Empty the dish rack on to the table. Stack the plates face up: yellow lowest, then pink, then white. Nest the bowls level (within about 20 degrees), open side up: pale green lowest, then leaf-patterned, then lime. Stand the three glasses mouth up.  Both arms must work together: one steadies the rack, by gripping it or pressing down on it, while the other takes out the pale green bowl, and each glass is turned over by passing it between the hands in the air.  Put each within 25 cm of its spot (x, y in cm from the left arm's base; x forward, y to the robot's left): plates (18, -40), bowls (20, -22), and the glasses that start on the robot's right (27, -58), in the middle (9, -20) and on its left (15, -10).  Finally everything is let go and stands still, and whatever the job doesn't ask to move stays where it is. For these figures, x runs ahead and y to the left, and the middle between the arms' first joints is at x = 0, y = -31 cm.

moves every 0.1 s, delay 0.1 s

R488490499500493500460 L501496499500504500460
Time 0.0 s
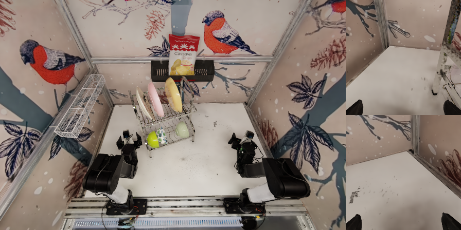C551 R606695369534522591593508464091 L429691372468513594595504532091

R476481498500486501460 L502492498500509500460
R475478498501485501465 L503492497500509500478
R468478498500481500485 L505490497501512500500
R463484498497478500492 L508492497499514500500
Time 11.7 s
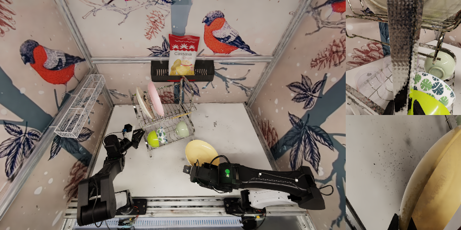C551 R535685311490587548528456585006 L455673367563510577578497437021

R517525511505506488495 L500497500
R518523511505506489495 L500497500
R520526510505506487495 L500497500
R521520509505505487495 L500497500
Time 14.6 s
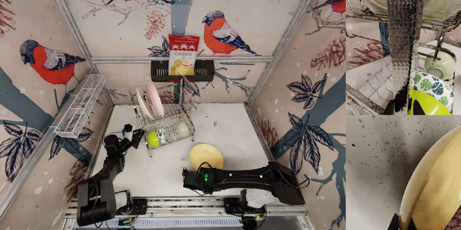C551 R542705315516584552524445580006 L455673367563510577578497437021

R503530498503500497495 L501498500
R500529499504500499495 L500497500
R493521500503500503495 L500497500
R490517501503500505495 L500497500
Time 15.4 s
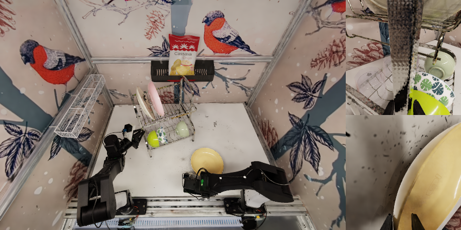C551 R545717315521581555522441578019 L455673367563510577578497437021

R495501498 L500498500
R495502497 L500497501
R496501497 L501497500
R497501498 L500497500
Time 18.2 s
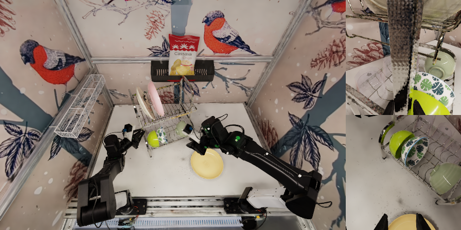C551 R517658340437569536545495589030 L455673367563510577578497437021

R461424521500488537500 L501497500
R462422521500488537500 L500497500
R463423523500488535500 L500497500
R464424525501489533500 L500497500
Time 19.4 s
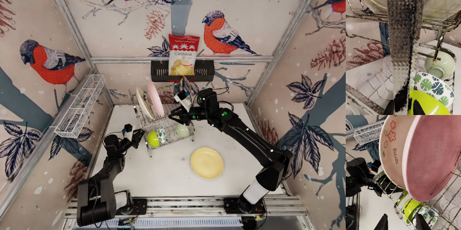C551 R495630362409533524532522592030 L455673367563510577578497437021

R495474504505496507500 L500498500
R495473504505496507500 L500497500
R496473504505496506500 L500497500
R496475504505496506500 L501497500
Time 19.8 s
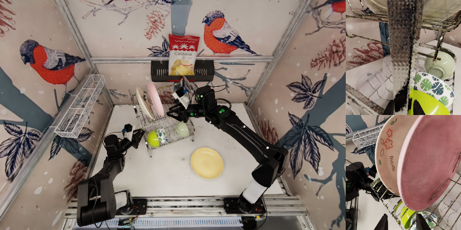C551 R493629365408532525532522592030 L455673367563510577578497437021

R498477501505495506500 L500497500
R499479499505495506500 L500497500
R500478497505495506500 L500497500
R500477497505496506500 L500497500
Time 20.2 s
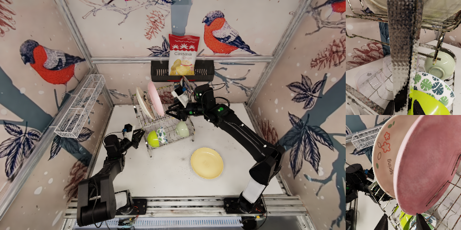C551 R492629366408532524532522592030 L455673367563510577578497437021

R500477497505496506500 L500497500
R500476497505496506500 L500497500
R500479497505496505500 L501498500
R500485498504497504500 L500497500
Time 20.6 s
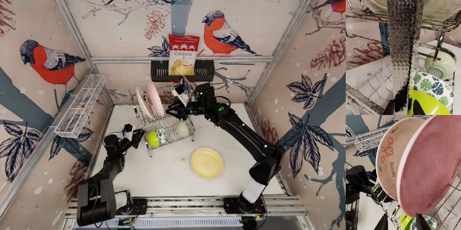C551 R492626366407530523530521593030 L455673367563510577578497437021

R499492499503498503500 L500497501
R500497500 L500497501
L500497500
L500497501
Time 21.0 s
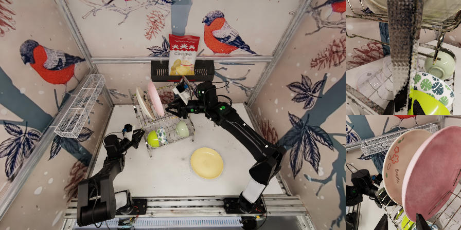C551 R492622366406526522527520594030 L455673367563510577578497437021

R501503500 L500497501
R500504500 L500497500
R501504500 L500497501
R501503500 L500497500
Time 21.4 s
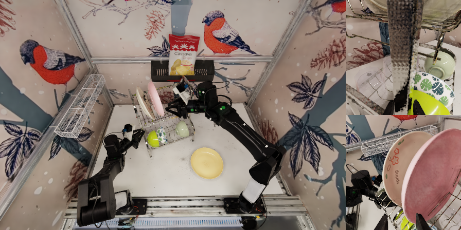C551 R492622366406525522527519594030 L455673367563510577578497437021

R501502500 L500497500
L500497501
L500497500
L500497500
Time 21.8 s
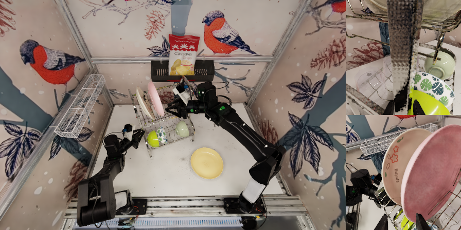C551 R492623366406526522527520594030 L455673367563510577578497437021

L499497501
L500497500
R488502503 L500497500
R476505507 L500497500
R470505509 L500497500
R468506510 L500497500
R472505508 L501497500
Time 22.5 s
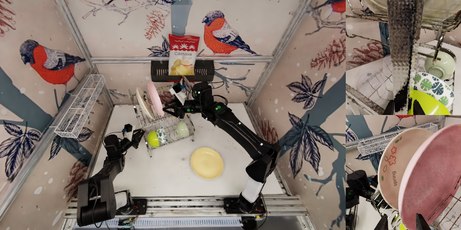C551 R487625368406527522527519594030 L455673367563510577578497437021

R476501507 L501497500
R483497505501501501470 L500497500
R488496503501501501470 L500497501
R492496502500501501489 L500497501
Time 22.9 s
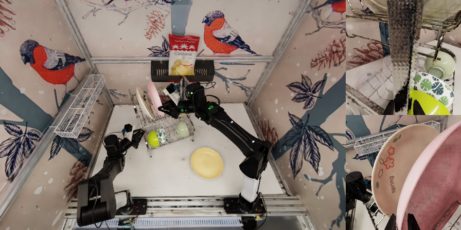C551 R482627369406527522527519594009 L455673367563510577578497437021

R494499504500501501495 L500497500
R495498504500501501495 L500497501
R494498504500501501495 L500497500
R495498504 L500497500
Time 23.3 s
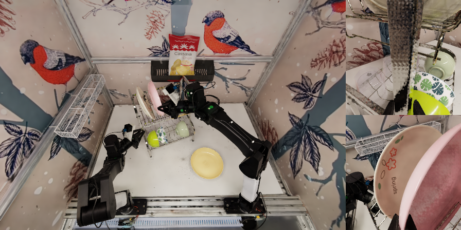C551 R482626369406527521527519594006 L455673367563510577578497437021

R495500504 L499497500
R498498504499501506495 L500498500
R500496504497501511495 L501498500
R502494503496500515495 L501498500
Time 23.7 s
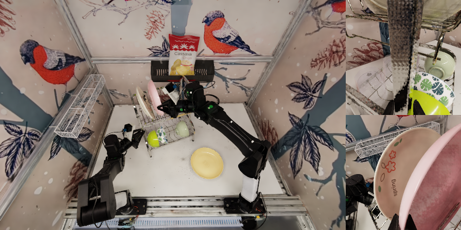C551 R481626369406526522528522594006 L455673367563510577578497437021

R505491502495500517495
R505486501495499514495
R504481499496499509495 L500498500
R503477498498499505495 L501498500
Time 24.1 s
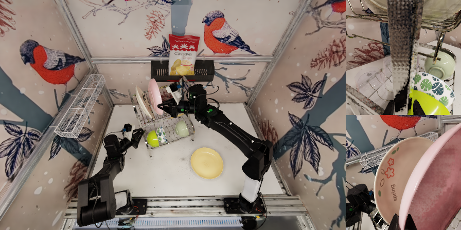C551 R482624371404514523526529592006 L455673368562510578578496438021

R504473496500498504495 L501498500
R504476496500498503495 L500498500
R506483494 L501498500
R505490493 L501498500
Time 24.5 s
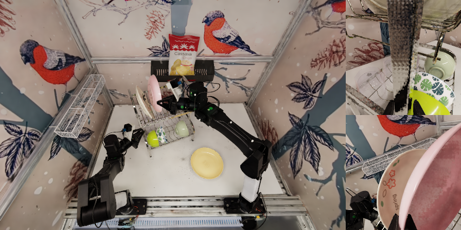C551 R481619372403511523526530592006 L455673368562510578578497438021

R505494493 L500498500
R505493493 L500498500
R505493493 L500498500
R504492493 L500498500
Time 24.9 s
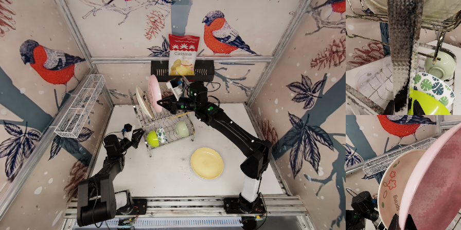C551 R481619371403511523525531592006 L455673367562510577578497437021

R504491494 L500498500
R504491496 L500498500
R504491497 L500498500
R504490497 L500498500
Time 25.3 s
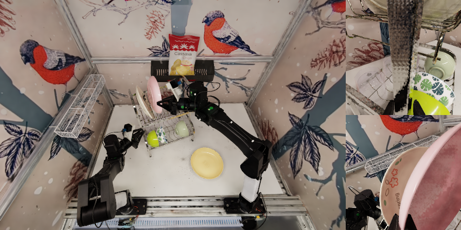C551 R481620371403512521524532592006 L455673367562510577578497437021

R503491497 L500498500
R503491497 L500498500
R503491497 L500498500
R502493498 L500498500
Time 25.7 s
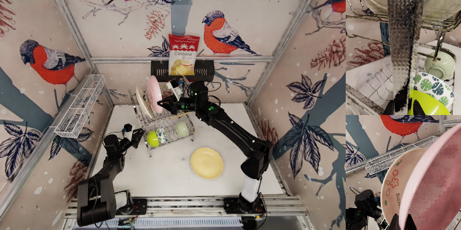C551 R482619370403512521524532592006 L455673367562510577578497437021

R501497499 L500498500
L500497500
R499503501 L500498500
R499503501 L500497500
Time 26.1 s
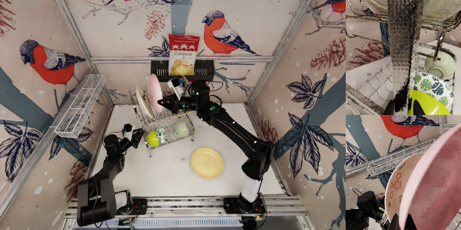C551 R482617370403510521523531592006 L455673367562510577578497437021

R499503501 L500497500
R500495497508500499495 L500497500
R502486493516500499495 L500497500
R505479486523501497495 L500497500
R509472480528502496495 L500497500
R513475470526503494495 L500498500
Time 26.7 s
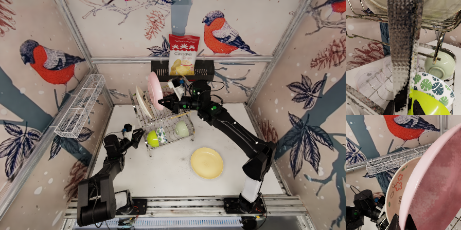C551 R484614368403509522524519595006 L455673367562510577578497437021

R514481463522503491495 L500497500
R515497461514504488495 L500497500
R515514465507505485495 L500497500
R514529469501506482495 L500497500
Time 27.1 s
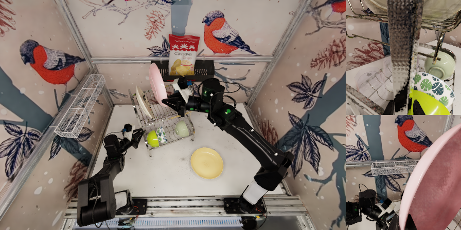C551 R490601355403506525525496597006 L455673367562510577578497437021

R512535472498507481495 L500497500
R512536472497507481495 L500497500
R514534470497507481495 L500497500
R516531470498507482495 L500497500
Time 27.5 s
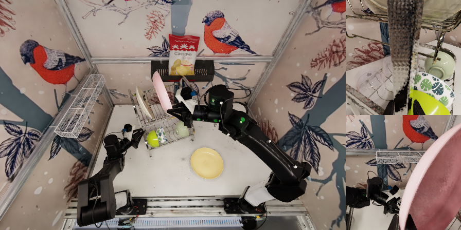C551 R495603342406518529528491596006 L455673367562510577578497437021

R517529470498507482495 L500497500
R517530470499508482495 L500497501
R516531471498508481495 L500497501
R517533472498508480495 L500497501
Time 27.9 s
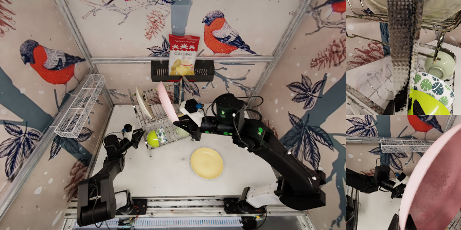C551 R501604328410528532530487595006 L455673367562510577578497437021

R518533474499509480495 L500497501
R520532475499510480495 L500497501
R522530475500510480495 L500497501
R524532479500511480495 L500496501
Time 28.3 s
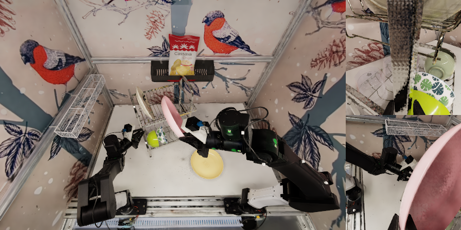C551 R506610316416542535530483594006 L455673367563510577578497437021

R525535482501512480495 L500496500
R526541488501513478495 L500496500
R525546491501513477495 L500496500
R524552497501514476495 L500496500
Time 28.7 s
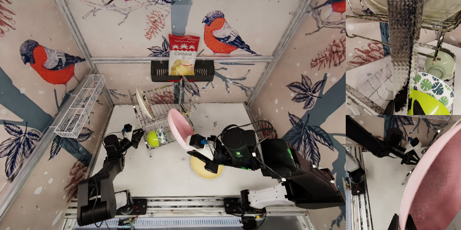C551 R513616306425554538531478592006 L455673367563510577578497437021

R523558500501513476495 L500496500
R522560504502512476495 L500496500
R521559506503512477495 L500497500
R520556509503511478495 L500496500
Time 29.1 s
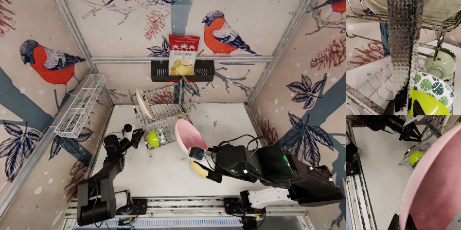C551 R520629303439566543534473590006 L455673367563510577578497437021

R519555510503510479495 L500497500
R519555512504509479495 L500497500
R519554512504509479495 L500497500
R519553512504509479495 L500497500
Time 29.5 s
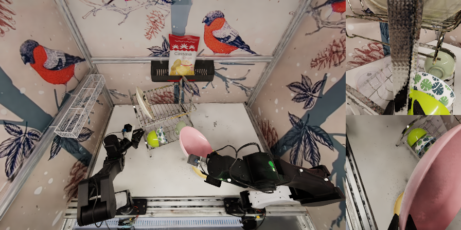C551 R524643304452575546534468588006 L455673367563510577578497437021

R520552513504509479495 L500497500
R521553514505509479495 L500497500
R522552514505508479495 L500497500
R522550514505508480495 L500497500
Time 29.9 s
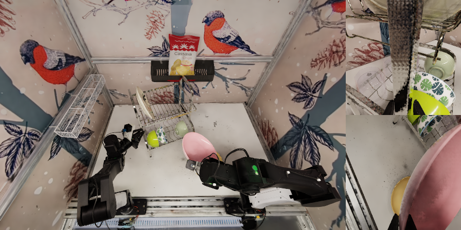C551 R528657305467582548533463587006 L455673367563510577578497437021

R522549514505508480495 L500497501
R522549514506508480495 L500497501
R523550514506508479495 L500497501
R523551514506508478495 L500497501
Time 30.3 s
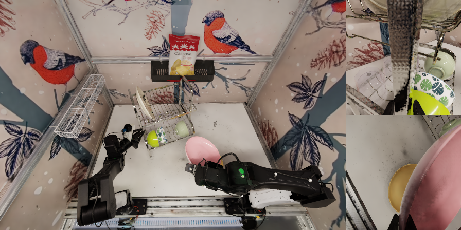C551 R533669307480585549532459585006 L455673367563510577578497437021

R524552514505507477495 L500497501
R525549513505507478495 L500497500
R525543512506506479495 L500497500
R523536511506505481495 L500497501
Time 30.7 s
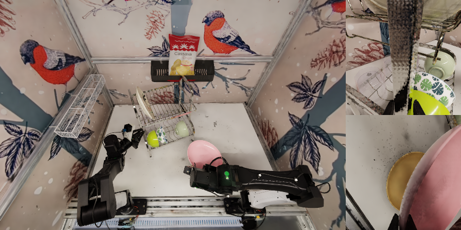C551 R536683309494587549531455583006 L455673367563510577578497437021

R521525510506504483495 L500497500
R521522510506504484495 L500497500
R523521509506503484495 L500497500
R525523508505503482495 L500497501
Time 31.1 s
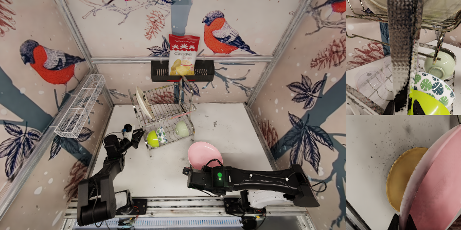C551 R537688310499587550532453582006 L455673367563510577578497437021

R526522508505503482495 L500497501
R525520508505503482495 L500497501
R525519508505502483495 L500497500
R526519507505502483495 L500497500
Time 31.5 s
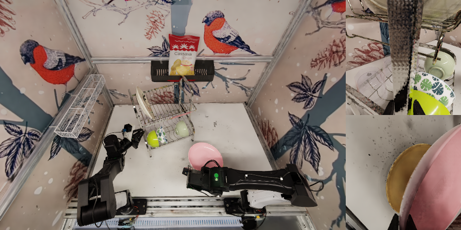C551 R538692311503587550531452582006 L455673367563510577578497437021

R526518507505502482495 L500497500
R525515506505502483495 L500497501
R525512506505501484495 L500497500
R525510506505501485495 L500497500
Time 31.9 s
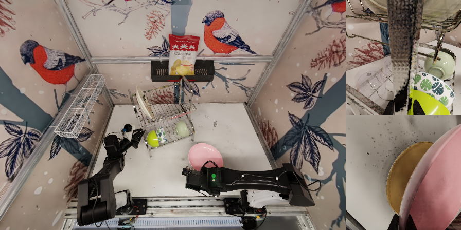C551 R538695311505586550531451582006 L455673367563510577578497437021

R525510506505501484495 L500496500
R525509506505501484495 L500497500
R525509506505501484495 L500497501
R523507505504501486495 L500497501
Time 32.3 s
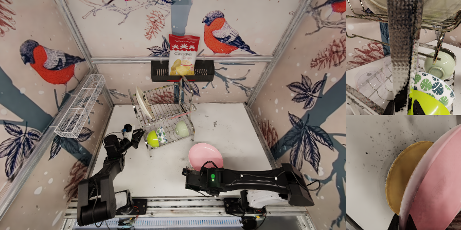C551 R539696311507586551530449581006 L455673367563510577578497437021

R518503504503501490495 L500497500
R512500502502500494495 L500496501
R506499501501500496495 L500497501
R503500500 L500497501
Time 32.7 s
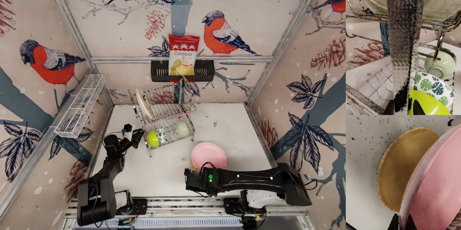C551 R543697313516583554526444579006 L455673367563510577578497437021

L500497500
L500497500
L500497501
L500497501
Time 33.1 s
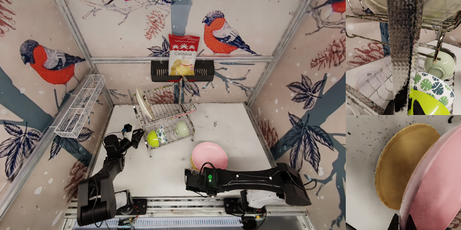C551 R544697313517583554524443579006 L455673367563510577578497437021

L500497500
L500496501
L500496501
L500497500
L500497500
L500497501
R499512502 L500497501
R499524505 L500497500
R500534506 L500497500
R501538506499499501495 L500497500
R497532505 L500497500
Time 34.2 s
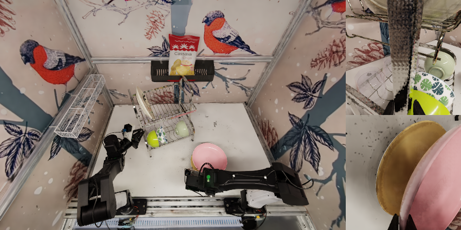C551 R545704314519582553525443579006 L455673367563510577578497437021

R495526503500498503495 L500497501
R494516501500498503517 L500496501
R496510500500498502517 L500497500
R498505500500499501513 L500497500
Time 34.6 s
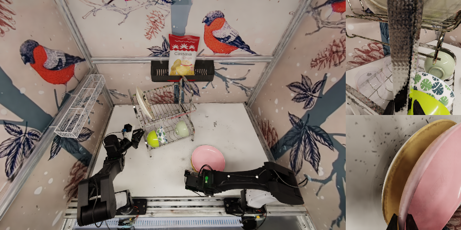C551 R544710315517583553526444579015 L455673367563510577578497437021

R500505499 L500497500
R502505499 L500497500
R502505499 L500497501
R502504499 L500497501
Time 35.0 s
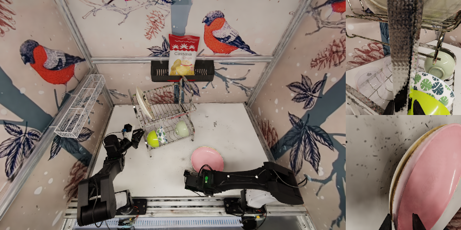C551 R544711315516583554526444578021 L455673367563510577578497437021

R502503499 L500497500
R500495495 L500497500
R498488490 L500497500
R498481486 L500497501
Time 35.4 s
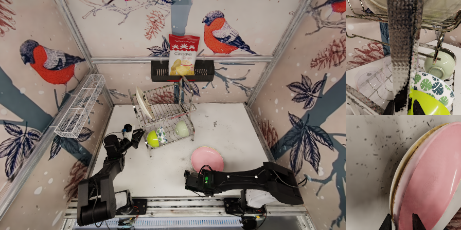C551 R544711315517582554525443579021 L455673367563510577578497437021

R495475485 L500497501
R495472485499502503500 L500497500
R497471485499502502500 L500497500
R485461496500501510513 L500497500
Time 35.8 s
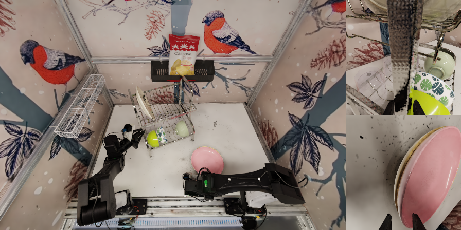C551 R543706311517582555523443579021 L455673367563510577578497437021

R473452507501500518513 L500497500
R463444516501499524507 L500497500
R458441521502498527500 L500497500
R455442522502496527500 L500497500
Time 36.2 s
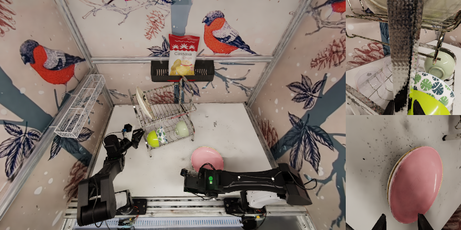C551 R535693313503582556532446578034 L455673367563510577578497437021

R452444521502495528500 L500497500
R449442520502494529500 L500497500
R446439520502493531500 L500497500
R444436520502492533500 L500497500
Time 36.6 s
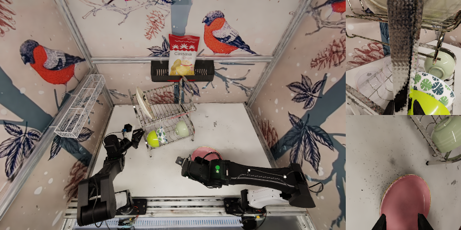C551 R524678321484579559542451576034 L455673367563510577578497437021

R443433520502492534500 L500497500
R442431520503492535500 L500497500
R454446512502493527500 L499497500
R453447513503493527500 L500497500
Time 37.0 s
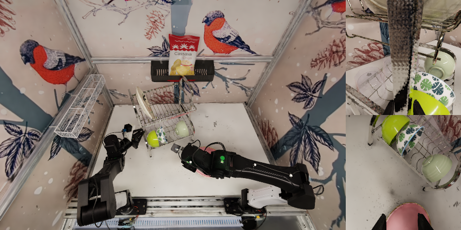C551 R511663328463570561551461577034 L455673367563510577578497437021

R451443514503493529500 L500497500
R445432520503493534500 L500497500
R455439514503494529500 L500497500
R455435515504493530500 L500497501
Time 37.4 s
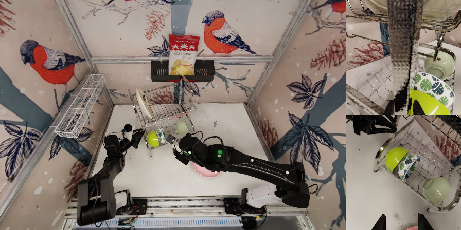C551 R500654334449561560555469578034 L455673367563510577578497437021

R453432516505493531500 L500497501
R460440514504494527500 L499497501
R462440518504494526500 L500497501
R464441521504494524500 L500497501
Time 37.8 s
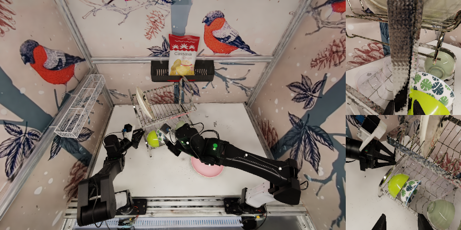C551 R490645339438550560558477578034 L455673367562510577578497437021

R465443527504494522500 L500497501
R470448526504495519500 L499497501
R476456520504494516500 L499497500
R482461510504494514500 L500497500
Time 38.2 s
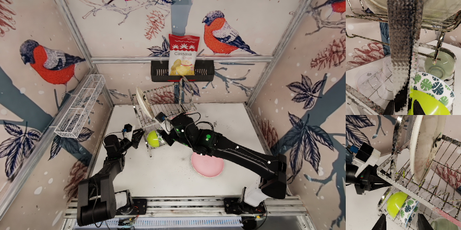C551 R483638349433544560560483578034 L455673367562510577578497437021

R485462507504495513500 L500497500
R486463507504495512500 L499497501
R487462509504495511500 L500497501
R489465509504496510500 L500497501
